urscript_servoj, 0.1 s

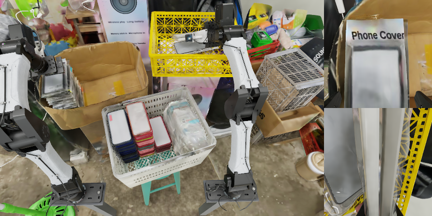R joints 6 128 143 -49 -5 -94, 601 -234 999, 81 17 -56, 54 11 83, 25. L joints 15 102 113 -70 1 -1, 416 420 959, 50 13 -85, 26 -96 1, 93. Camera -170 -26 1528, 57 -1 -82, -2 -100 0
servoj([0.1011, 2.2387, 2.5022, -0.8584, -0.0849, -1.6338]) # right
rq_move(188) # right
servoj([0.2654, 1.7796, 1.9665, -1.2131, 0.0124, -0.0128]) # left
rq_move(4) # left

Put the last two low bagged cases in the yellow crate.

rq_move(214) # right
servoj([0.2681, 1.7794, 1.9557, -1.2148, 0.0003, -0.0294]) # left
rq_move(0) # left
